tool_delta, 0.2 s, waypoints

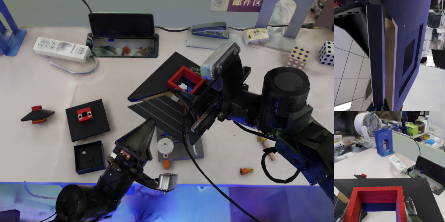R 32 475 321, -79 23 57, 60 9 79, 51. L -37 513 258, 54 -39 75, 21 92 33, 8. Camera 862, -1 88 48, 100 1 0

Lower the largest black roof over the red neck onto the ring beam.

R496493501503499500488 L501498506500502501495
